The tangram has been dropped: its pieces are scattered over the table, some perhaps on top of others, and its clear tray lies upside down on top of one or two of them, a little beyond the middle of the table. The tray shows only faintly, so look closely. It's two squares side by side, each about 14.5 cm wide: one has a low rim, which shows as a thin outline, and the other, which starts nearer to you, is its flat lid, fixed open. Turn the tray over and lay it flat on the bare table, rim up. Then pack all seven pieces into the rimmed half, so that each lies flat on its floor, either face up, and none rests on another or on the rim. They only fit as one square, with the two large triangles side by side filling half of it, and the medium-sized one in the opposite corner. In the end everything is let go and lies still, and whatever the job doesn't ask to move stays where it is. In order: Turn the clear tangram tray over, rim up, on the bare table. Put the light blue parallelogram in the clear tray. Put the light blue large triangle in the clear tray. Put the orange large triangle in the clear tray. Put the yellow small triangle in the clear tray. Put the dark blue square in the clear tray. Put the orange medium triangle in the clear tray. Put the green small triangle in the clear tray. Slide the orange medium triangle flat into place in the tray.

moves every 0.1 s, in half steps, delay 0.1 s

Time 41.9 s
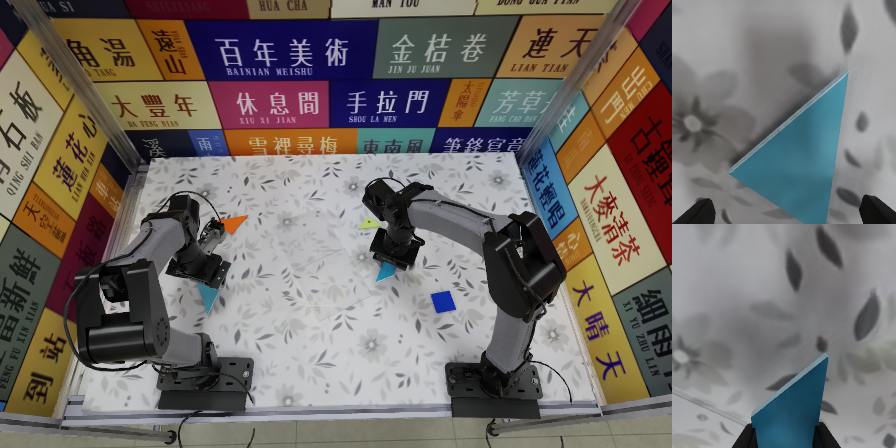C560 R533718347498600493594500466033 L428721339500600500596500470084

R440480502494438498500
R444480500494438498500
R448482499492438497500
R454482499492438497500
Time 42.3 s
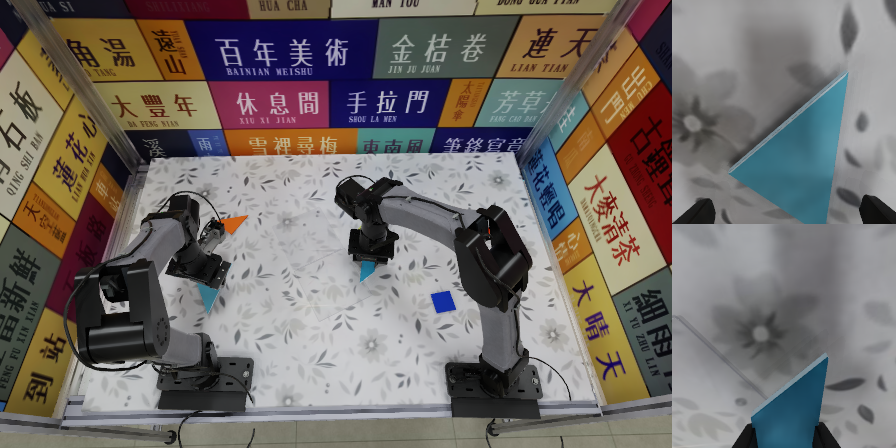C560 R521719348499600491600500494033 L428721339500600500596500470084

R462484498492438495500
R466484496492436495500
R472488494494442496500
R478490495494450494500
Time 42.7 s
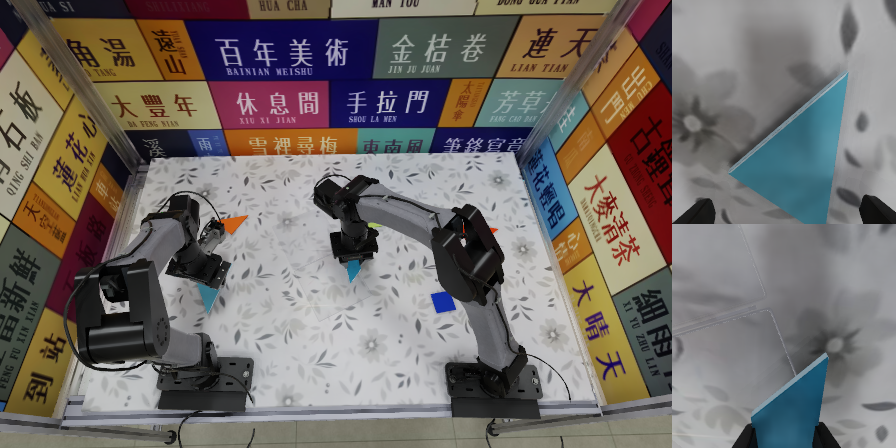C560 R514720348501599490598501519033 L428721339500600500596500470084

R486490495496460494500
R494486498496470494500
R504490498498478494500
R508492501500486494500
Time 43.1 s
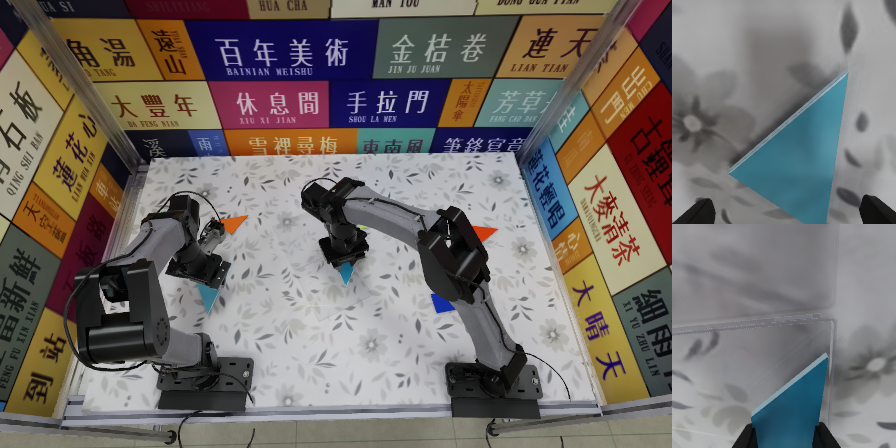C560 R510721347503599488594501535033 L428721339500600500596500470084

R510498503500490496500
R510504503500492494500
R510506503500492494500
R510506503500492494500
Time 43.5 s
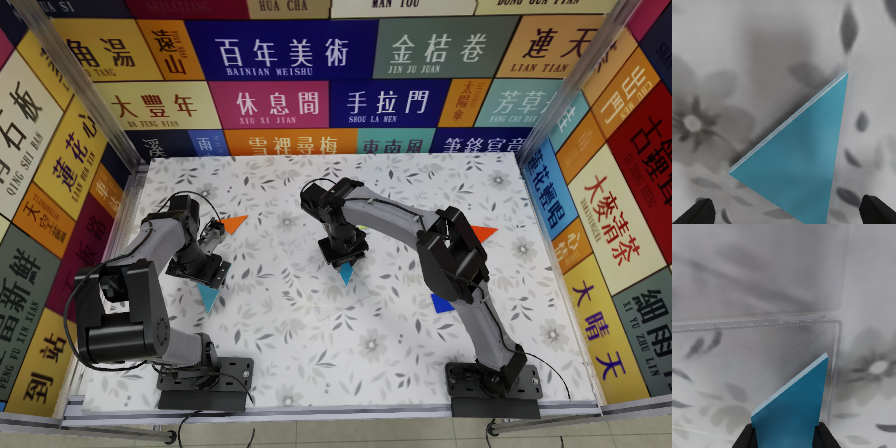C560 R509722347504599488593501537033 L428721339500600500596500470084

R510502503500492496500
R508500503500494496500
R508498505502494496500
R508498505502494496500
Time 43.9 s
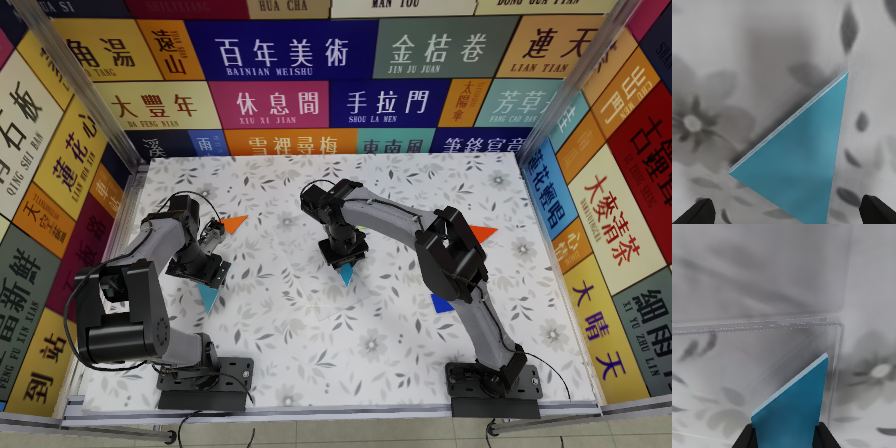C560 R510722347505599488593500538033 L428721339500600500596500470084

R508498505502494498500
R506498502
R504498500
R504498500
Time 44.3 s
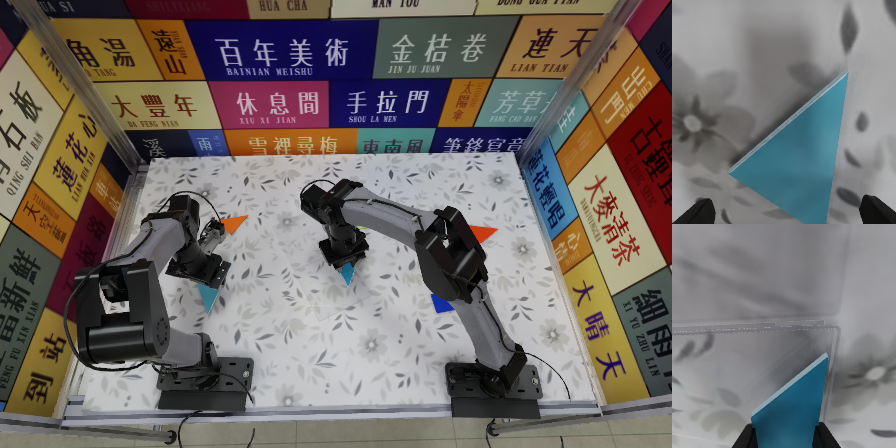C560 R510722347506599489592499540033 L428721339500600500596500470084

R504498500
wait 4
R500496500
R500496500
R500496498
R500500500500498500500 L498510502
R500504502502494500500 L496518504
R500506504 L496524506
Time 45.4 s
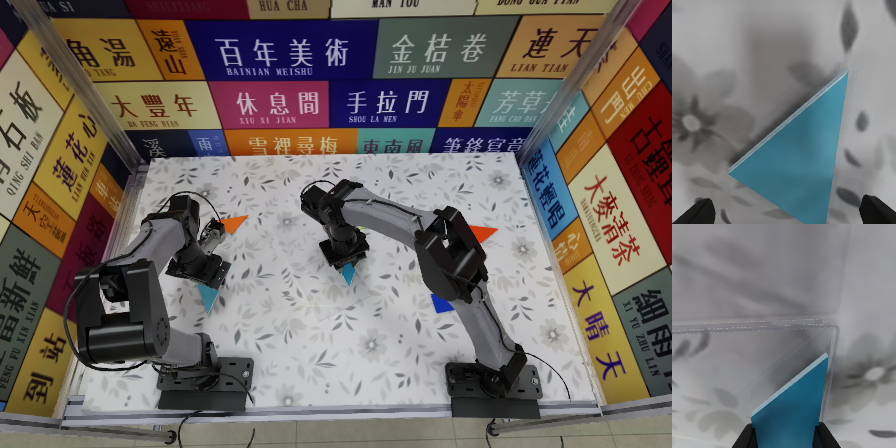C560 R511723347506599489591499541033 L428722338500600499596500470084

R500510504 L493524512
R498510506 L493518514506500500500
R493510508 L493516514508500501500
R493508508 L495512512506500500500
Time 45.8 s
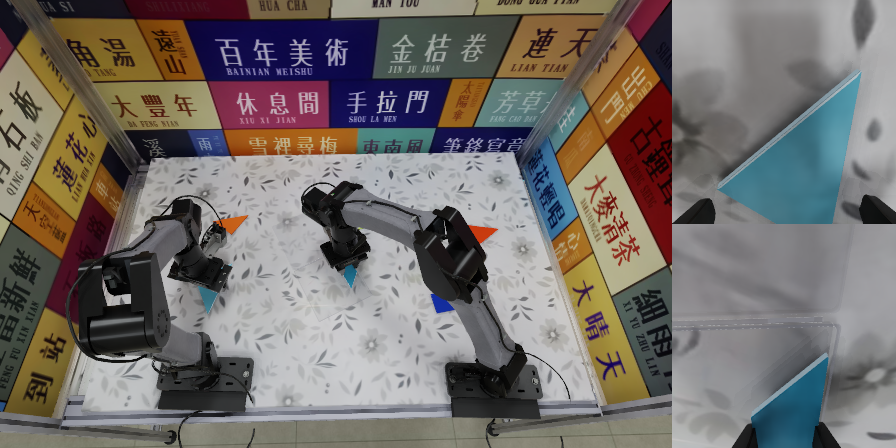C560 R512724347508599488591498542033 L428725338500600498596499471084

R493508508 L495510512
R493508508 L495506514
R493504510 L495504512
R493504514 L495502510
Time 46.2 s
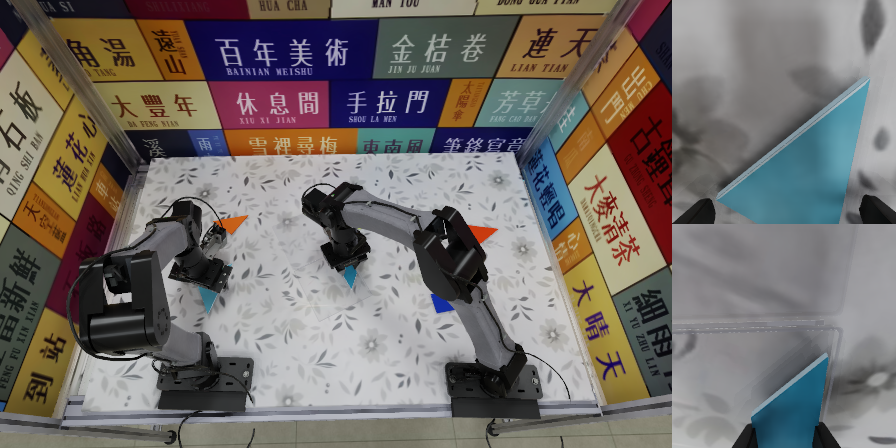C560 R512725347508599488590498543033 L428726339500600499596500471084

R495504516 L495502508
R495504516 L495502508
R495504518 L496502506
R497504522 L496502504
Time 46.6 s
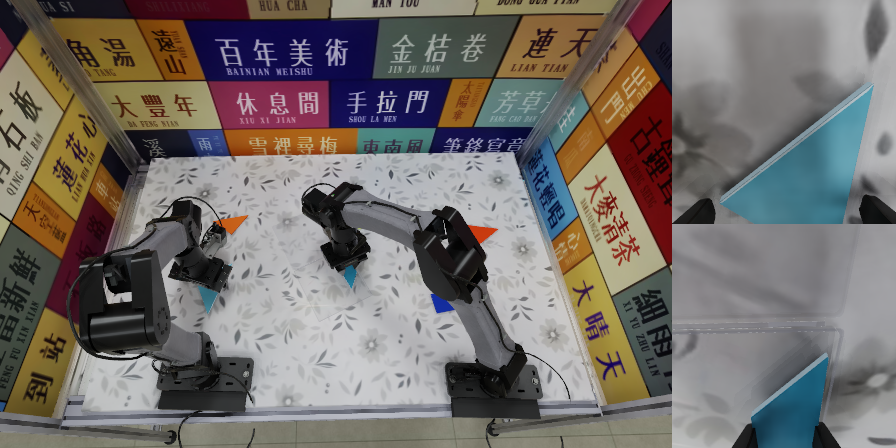C560 R512725347508599488590498543033 L427726339500600500596500471084

R496504524 L498500502
R497504522
R493504520
R491504517
